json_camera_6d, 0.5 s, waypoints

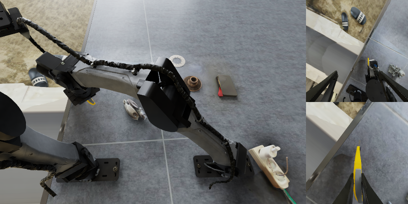R -270 -25 569, -29 19 94, 74 -57 35, 18. L -380 -158 369, -24 16 96, 85 -44 29, 93. Camera 547, 2 -49 -87
{"right": {"position": [-0.270, -0.025, 0.569], "rotation": [-0.603, -0.797, -0.027, 0.743, -0.573, 0.346], "gripper": 0.018}, "left": {"position": [-0.380, -0.158, 0.369], "rotation": [-0.467, -0.884, 0.029, 0.851, -0.441, 0.285], "gripper": 0.093}}

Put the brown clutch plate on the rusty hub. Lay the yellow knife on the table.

{"right": {"position": [-0.281, -0.014, 0.578], "rotation": [-0.632, -0.774, -0.037, 0.718, -0.604, 0.347], "gripper": 0.000}, "left": {"position": [-0.380, -0.153, 0.364], "rotation": [-0.469, -0.883, 0.007, 0.849, -0.449, 0.279], "gripper": 0.093}}
